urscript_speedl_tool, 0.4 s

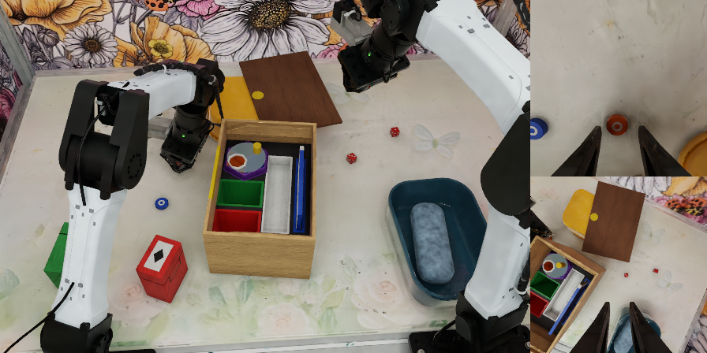R 156 568 651, -18 90 40, 88 -3 48, 26. L -176 793 663, -24 97 10, 30 -2 95, 46. Camera 813, 0 79 61, 100 0 0

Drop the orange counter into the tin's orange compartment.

speedl(in_tool([-0.001, 0.000, 0.000, 0.00, 0.00, 0.00]), a=5) # right
rq_move(182) # right
speedl(in_tool([-0.001, 0.001, 0.000, 0.01, 0.00, 0.00]), a=5) # left
rq_move(124) # left
